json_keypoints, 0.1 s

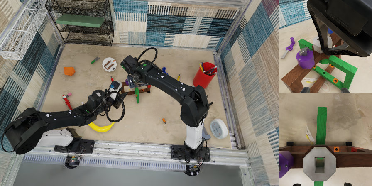R 325 -4 166, 43 7 -90, 27 -96 5, 46. L 266 67 156, 73 -62 -28, -65 -76 1, 34. Camera -184 -28 946, 49 1 -87, 6 -100 2
{"right": {"points": [273.7, -12.4, 274.1, 315.9, 27.5, 164.1, 333.7, -35.8, 167.6]}, "left": {"points": [178.7, 142.3, 189.0, 248.9, 47.0, 155.8, 283.7, 87.9, 155.4]}}

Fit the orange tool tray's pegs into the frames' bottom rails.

{"right": {"points": [272.1, -15.1, 295.8, 319.6, 30.6, 190.3, 336.6, -32.8, 190.9]}, "left": {"points": [178.7, 142.3, 189.1, 248.8, 46.9, 155.6, 283.8, 88.0, 155.3]}}
